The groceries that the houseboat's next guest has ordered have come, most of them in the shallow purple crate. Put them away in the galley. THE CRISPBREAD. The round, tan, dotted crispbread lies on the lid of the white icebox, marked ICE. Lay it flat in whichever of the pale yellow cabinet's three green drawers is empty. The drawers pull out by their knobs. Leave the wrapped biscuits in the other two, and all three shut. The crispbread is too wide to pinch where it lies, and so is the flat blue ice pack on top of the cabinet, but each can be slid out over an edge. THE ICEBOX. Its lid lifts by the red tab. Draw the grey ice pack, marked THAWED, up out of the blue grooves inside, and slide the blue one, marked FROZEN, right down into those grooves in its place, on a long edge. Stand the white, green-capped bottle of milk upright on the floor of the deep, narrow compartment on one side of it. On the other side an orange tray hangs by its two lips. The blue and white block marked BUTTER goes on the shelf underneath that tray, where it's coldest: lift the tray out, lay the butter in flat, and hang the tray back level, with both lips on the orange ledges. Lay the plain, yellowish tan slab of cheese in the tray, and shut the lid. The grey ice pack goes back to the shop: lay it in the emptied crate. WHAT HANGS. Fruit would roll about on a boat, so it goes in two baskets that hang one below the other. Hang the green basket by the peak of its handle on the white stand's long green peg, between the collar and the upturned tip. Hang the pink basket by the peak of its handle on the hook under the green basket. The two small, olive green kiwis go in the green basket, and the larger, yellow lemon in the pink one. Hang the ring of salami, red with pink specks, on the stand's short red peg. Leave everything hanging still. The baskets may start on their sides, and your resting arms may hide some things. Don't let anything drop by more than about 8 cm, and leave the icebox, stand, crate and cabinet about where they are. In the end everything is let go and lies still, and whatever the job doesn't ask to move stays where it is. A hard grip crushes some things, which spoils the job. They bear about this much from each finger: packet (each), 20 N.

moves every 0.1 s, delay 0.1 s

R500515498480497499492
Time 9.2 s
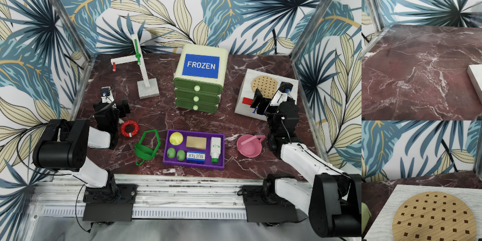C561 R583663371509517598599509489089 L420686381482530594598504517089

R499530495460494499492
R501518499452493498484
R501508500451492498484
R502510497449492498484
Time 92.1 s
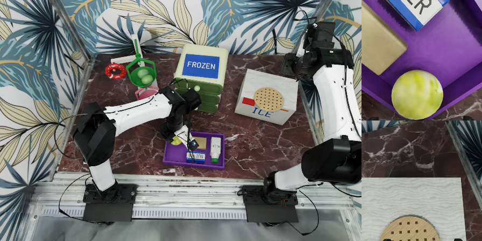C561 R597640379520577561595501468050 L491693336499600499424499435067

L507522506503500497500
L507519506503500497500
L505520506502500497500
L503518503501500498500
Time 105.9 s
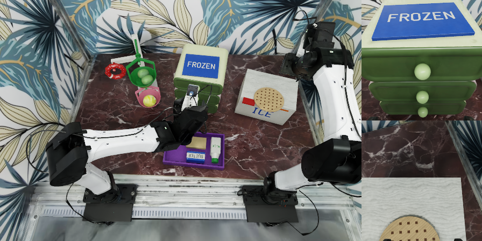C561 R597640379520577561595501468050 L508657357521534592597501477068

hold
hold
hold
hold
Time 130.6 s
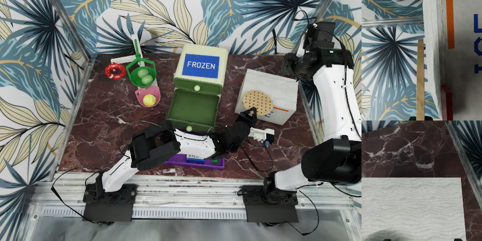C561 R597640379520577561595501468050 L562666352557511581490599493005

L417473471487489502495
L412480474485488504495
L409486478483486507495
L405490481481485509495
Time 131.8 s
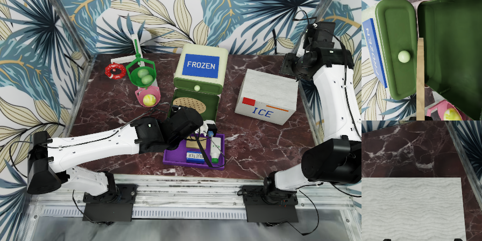C561 R597640379520577561595501468050 L503651347523556580483583447005

L512508517493495500495
L509502513496496499495
L503496507499497498495
L500493503500497497495
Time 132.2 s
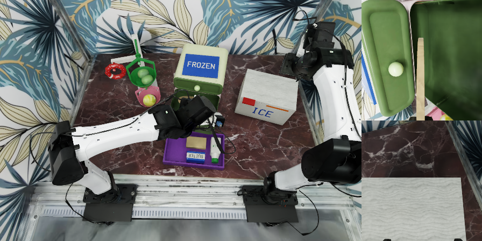C561 R597640379520577561595501468050 L508655351519562577482579441005

L497493500501497497495
L496492500501497497495
L497492501501498497495
L497492501501498497495
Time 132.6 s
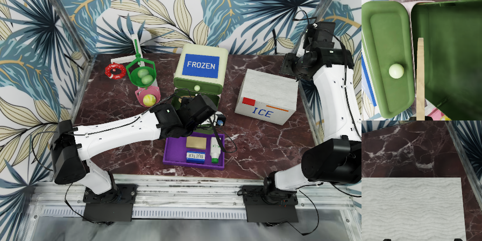C561 R597640379520577561595501468050 L508655352518562576483578440005

L497492501501498498495
L497493501501498498495
L497493501
L497495500
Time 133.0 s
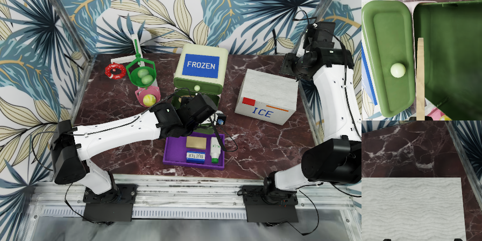C561 R597640379520577561595501468050 L508655352519562576485579440005

L497496500
L498496501
L498496501
L499498500
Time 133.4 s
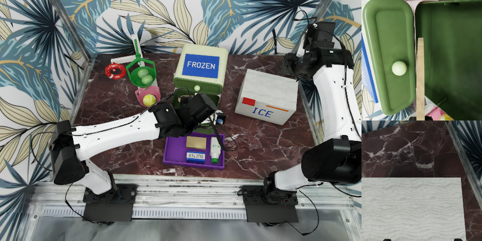C561 R597640379520577561595501468050 L507654352518561577486579440005

hold
hold
hold
hold
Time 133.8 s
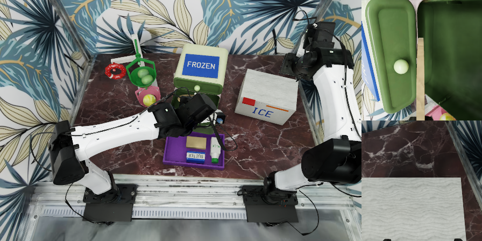C561 R597640379520577561595501468050 L507653352518561577486579441005

L504509504501500498495
L508518509502500497495
L508531512502500497495
L507542513
L508544514500501502495
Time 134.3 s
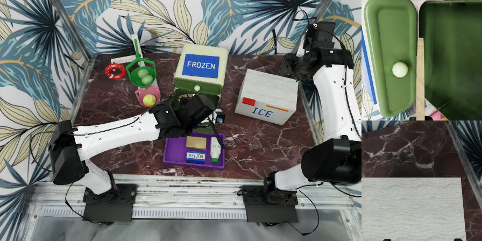C561 R597640379520577561595501468050 L507658354519559579490581442005

L509543514499502503495
L509536513499502503495
L507532512499503502495
L506530510498503502495
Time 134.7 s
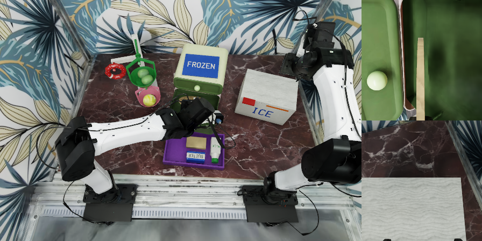C561 R597640379520577561595501468050 L508666359516559579490581442005

L505530508497503503495
L505526504497503503495
L505522500497503503495
L504519498497504503495
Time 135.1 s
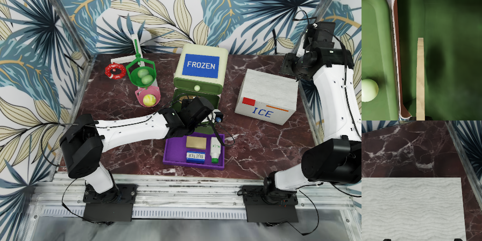C561 R597640379520577561595501468050 L508669361516559579490581442005

L503519498497503503495
L503519498497503503495
L503519498497503503495
L502517498498503503495
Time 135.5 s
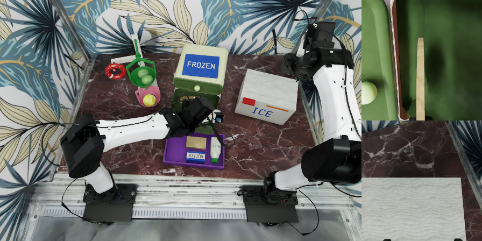C561 R597640379520577561595501468050 L509671361516559579489580442005

L501511499498502502495
L501504500
hold
hold
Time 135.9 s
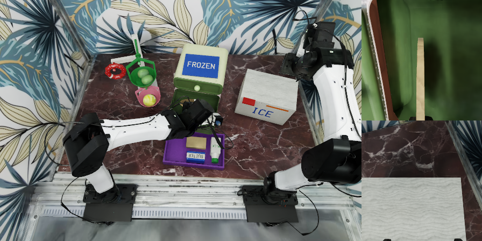C561 R597640379520577561595501468050 L509674361517561577486579441005

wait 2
L500499500500500500525
L500499500500500500525
L500499500500500500519
hold
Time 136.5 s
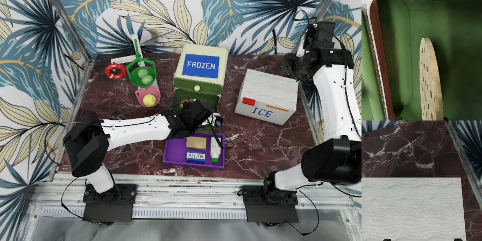C561 R597640379520577561595501468050 L509674361517561577486579441028

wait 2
L498501495
L496502489500499500500
L493502482500499501500
L490502476499498502500
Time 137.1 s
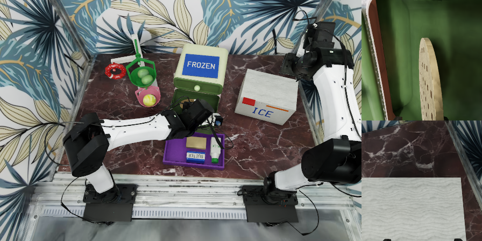C561 R597640379520577561595501468050 L509675360517561577486579440028

L486491471499497502500
L483485468499497503500
L480475463499497503500
L479465460500496502500
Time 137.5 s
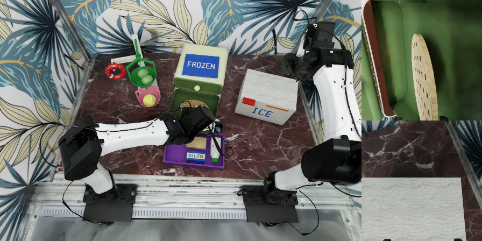C561 R597640379520577561595501468050 L507672351516563576484578439028

L484460463501495496500
L490458469503494491500
L487473477503488479500
L484488481503484469500
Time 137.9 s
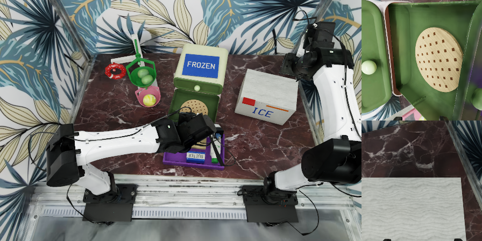C561 R597640379520577561595501468050 L506661341520561577492579440028

L478502482502480462500
L477508482502478458500
L482507484502478455500
L485505486502478453500
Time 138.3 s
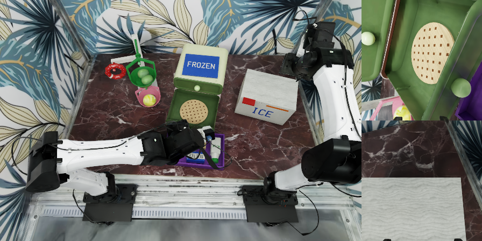C561 R597640379520577561595501468050 L499666335525554580527576441028

L490503490503478452500
L494502493503478451500
L501502498502478451500
L504502501502478451500
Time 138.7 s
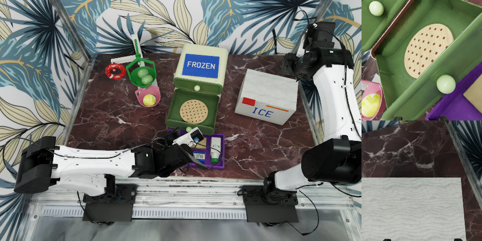C561 R597640379520577561595501468050 L496670331529545585560560447028

L510503505502478451500
L513507506502478452500
L515509507502480454500
L516509508502481456500
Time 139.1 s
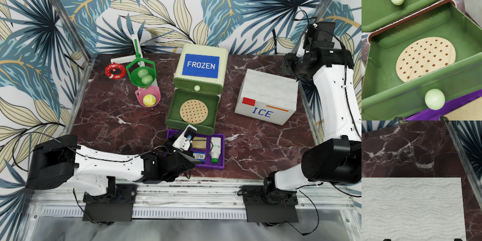C561 R597640379520577561595501468050 L501676333527533590590526464028

L513509512502485465500
L511508516502489474500
L504504518502492485500
L499502519502494492500
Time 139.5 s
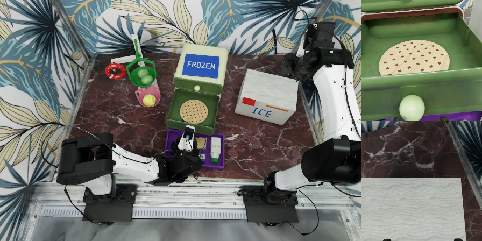C561 R597640379520577561595501468050 L505683337524527593596504474028

L498498512501496495500
L500497505501498497500
L502496500
L502497499
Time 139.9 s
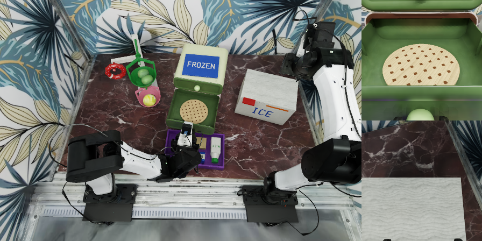C561 R597640379520577561595501468050 L505682340522525594597500477028

hold
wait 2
L499499500500500500494
L499499500500500500494
L499499500500500500488
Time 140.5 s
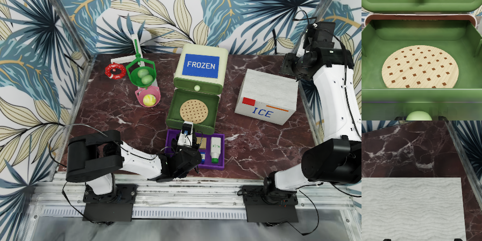C561 R597640379520577561595501468050 L505682340522525594598500478023

L500500500500500500488
L500499500500500500494
L500500500500500500494
L506498514500502500494
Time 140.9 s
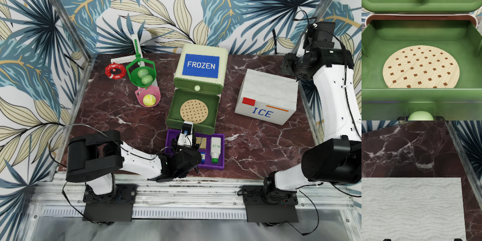C561 R597640379520577561595501468050 L505682340522525594598500478023

L513496529501504500504
L517497543500505501500
L518497550501505501500
L517498551501504501500
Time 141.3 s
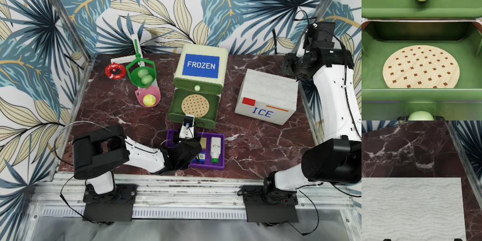C561 R597640379520577561595501468050 L507682351521526594598500478023

L516498551501504501500
L514498548501503501500
L512498545
L510498534501502501500
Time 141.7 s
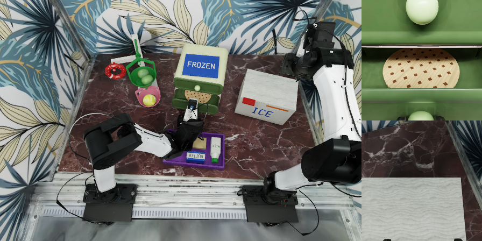C561 R597640379520577561595501468050 L511682368521526594598500478023

L507498526
L505498520
L504498518501500500500
L504498513
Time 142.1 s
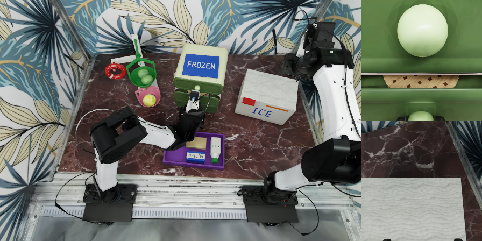C561 R597640379520577561595501468050 L513682375522526594597500478023

L503498508
L502498504
L501498503
L501498503
L501498503
L501498503
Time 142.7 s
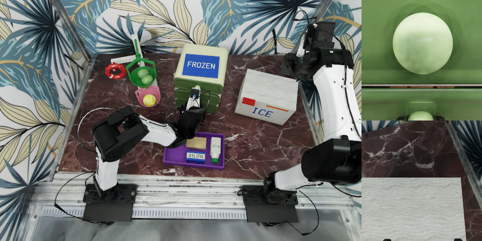C561 R597640379520577561595501468050 L513682376521526594598500478023

L501499502
hold
hold
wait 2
R495502499509504497516 L500499500500501500522
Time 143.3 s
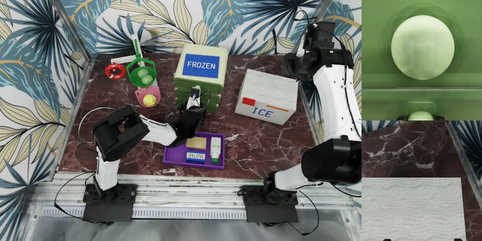C561 R597640379520577561595501468050 L513682377521526594598500478023

R489503498519507495516 L500498500500501500522
R475515484526508494509 L493498486499499500515
R465515476532509494500 L485498473497498501500
R460518471534510495500 L462497463495497502500
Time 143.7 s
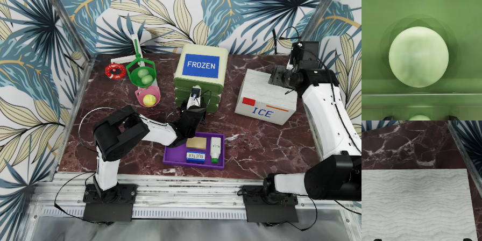C561 R588651371525568569594499467064 L512681375521525595598501478044

R460519471534511496500 L444494459493496501500
R463522473532510497500 L428495460491494502500
R465524472529510498500 L421499461490493503500
R473519477524508499500 L416505462488493505500
